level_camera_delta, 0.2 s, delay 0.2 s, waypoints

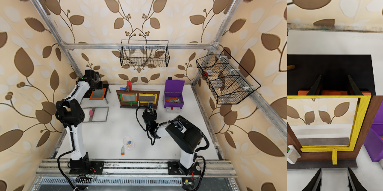R 50 716 444, 5 27 96, 100 -1 -5, 41. L -396 672 653, -1 79 61, 100 -1 2, 37. Camera 801, 0 78 63, 100 0 0

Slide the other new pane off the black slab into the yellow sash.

R500500500500500500499 L502516471498500500501
